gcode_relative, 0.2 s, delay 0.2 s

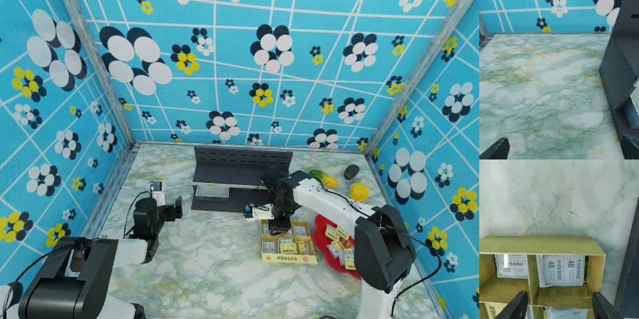R 310 -80 66, -2 11 -99, 100 0 -2, 54. L 388 304 82, 92 2 -40, 3 -100 1, 93. Camera -51 45 797, 67 0 -74, 3 -100 3

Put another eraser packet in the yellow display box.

T1 G91 G1 X1.6 Y-36.8 Z3.5 A0.3 B0.5 C-4.6 S52.9
